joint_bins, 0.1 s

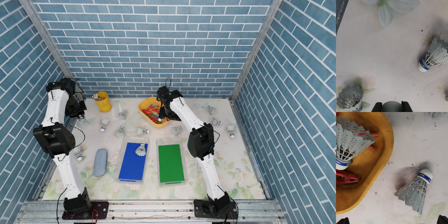R joints 29 135 135 -78 11 37, 458 -98 128, 27 -7 -96, -19 -98 2, 85. L joints 14 130 136 -90 -2 -17, 436 419 165, 10 6 -99, 51 -86 0, 19. Camera -121 -67 881, 64 -1 -77, 0 -100 1

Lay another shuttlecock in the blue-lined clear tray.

117 134 138 126 123 120 235 117 111 101 140 127 127 48
